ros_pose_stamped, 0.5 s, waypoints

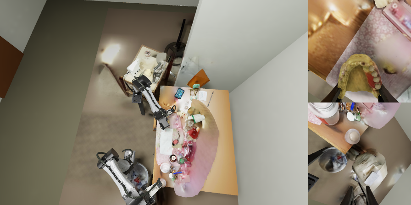R 192 -447 214, 34 -8 -94, 63 -72 29, 21. L 251 81 35, 25 22 -94, 58 -81 -4, 51. Camera 193 -210 1236, -3 33 -94, 100 8 0
right_pose: {position: {x: 0.1921, y: -0.4468, z: 0.2138}, orientation: {x: 0.915, y: 0.362, z: 0.146, w: 0.099}}
right_gripper: {position: 0.0206}
left_pose: {position: {x: 0.2509, y: 0.0815, z: 0.0355}, orientation: {x: -0.940, y: -0.299, z: -0.153, w: 0.067}}
left_gripper: {position: 0.0511}

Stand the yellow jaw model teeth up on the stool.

right_pose: {position: {x: 0.1923, y: -0.4468, z: 0.2141}, orientation: {x: 0.915, y: 0.363, z: 0.147, w: 0.099}}
right_gripper: {position: 0.0202}
left_pose: {position: {x: 0.2531, y: 0.0797, z: 0.0545}, orientation: {x: -0.938, y: -0.301, z: -0.161, w: 0.053}}
left_gripper: {position: 0.0452}
